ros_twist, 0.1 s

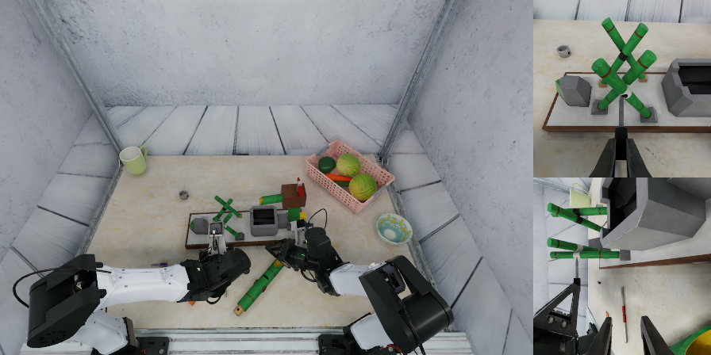R 261 -79 82, 44 80 -41, 0 -46 -89, 26. L 268 71 111, 87 5 -49, 5 -100 -1, 11. Camera -127 -64 881, 65 0 -76, -1 -100 0

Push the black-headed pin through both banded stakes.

right_twist: {linear: {x: 0.000, y: 0.000, z: 0.000}, angular: {x: 0.00, y: 0.00, z: 0.00}}
right_gripper: {position: 0.026}
left_twist: {linear: {x: 0.003, y: 0.000, z: 0.003}, angular: {x: 0.00, y: 0.00, z: 0.00}}
left_gripper: {position: 0.000}
